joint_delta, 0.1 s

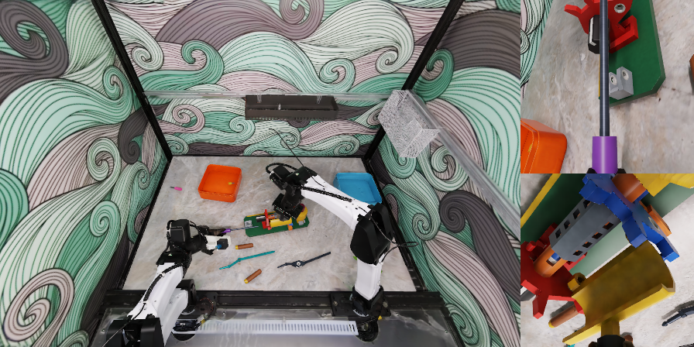R joints 41 111 99 -74 -9 73, 273 -33 139, -4 17 -98, -54 -83 -13, 16. L joints 4 48 11 -3 45 81, 231 199 98, 59 -67 -44, -69 -15 -71, 13. Camera -135 54 887, 65 0 -76, 1 -100 1

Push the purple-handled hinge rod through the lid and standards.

R500500500500500500484 L461530473563420483487
